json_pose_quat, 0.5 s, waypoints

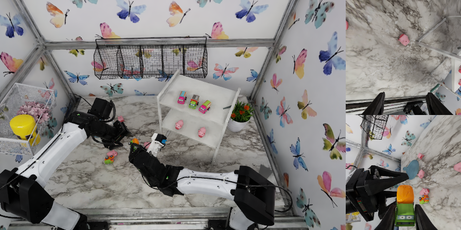R 260 83 227, 81 50 -30, 1 -52 -85, 26. L 313 137 201, 23 -43 -87, 47 -73 49, 56. Camera -122 -61 893, 63 -1 -77, -1 -100 0
{"right": {"position": [0.260, 0.083, 0.227], "rotation": [0.437, -0.776, 0.220, -0.399], "gripper": 0.026}, "left": {"position": [0.313, 0.137, 0.201], "rotation": [0.249, 0.929, 0.269, 0.054], "gripper": 0.056}}

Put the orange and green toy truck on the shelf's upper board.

{"right": {"position": [0.253, 0.028, 0.339], "rotation": [0.209, -0.803, 0.217, -0.515], "gripper": 0.022}, "left": {"position": [0.294, 0.192, 0.152], "rotation": [0.247, 0.838, 0.485, 0.042]}}
